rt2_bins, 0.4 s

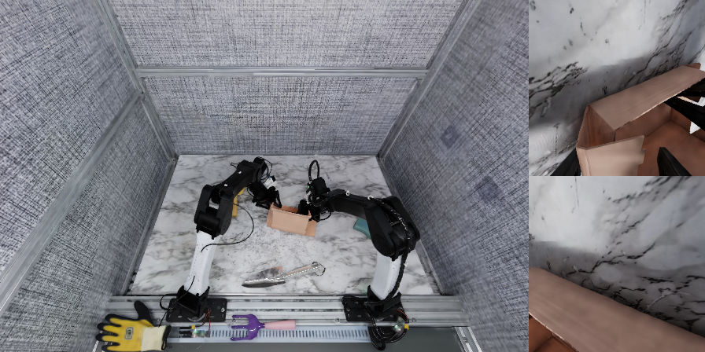R 354 -77 15, 15 49 -86, -17 -84 -51, 0. L 385 28 52, -21 -57 -79, -21 -77 61, 56. Camera -124 72 881, 64 0 -77, 0 -100 0

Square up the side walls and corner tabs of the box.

0 128 128 128 128 128 128 255 126 122 129 141 125 128 140
